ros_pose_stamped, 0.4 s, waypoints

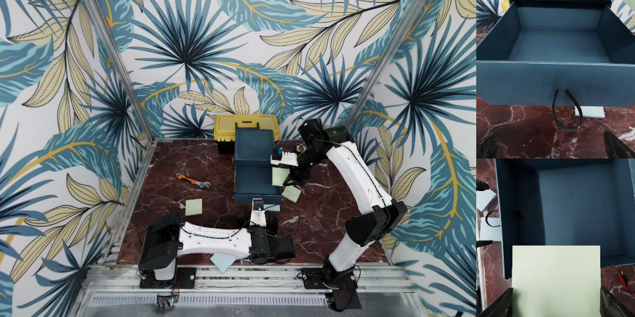R 295 -129 268, 4 46 -89, 99 -10 -1, 74. L 182 -19 181, 90 -2 -43, -1 -100 3, 93. Camera -131 63 877, 64 -2 -77, 0 -100 2
right_pose: {position: {x: 0.2950, y: -0.1295, z: 0.2684}, orientation: {x: -0.722, y: -0.650, z: -0.174, w: 0.161}}
right_gripper: {position: 0.0743}
left_pose: {position: {x: 0.1818, y: -0.0189, z: 0.1807}, orientation: {x: 0.847, y: 0.007, z: 0.532, w: 0.015}}
left_gripper: {position: 0.0927}

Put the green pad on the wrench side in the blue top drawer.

right_pose: {position: {x: 0.3335, y: -0.0406, z: 0.2214}, orientation: {x: -0.690, y: -0.680, z: -0.188, w: 0.162}}
right_gripper: {position: 0.0556}
left_pose: {position: {x: 0.1185, y: 0.0600, z: 0.1512}, orientation: {x: 0.893, y: -0.003, z: 0.450, w: -0.006}}
left_gripper: {position: 0.0936}
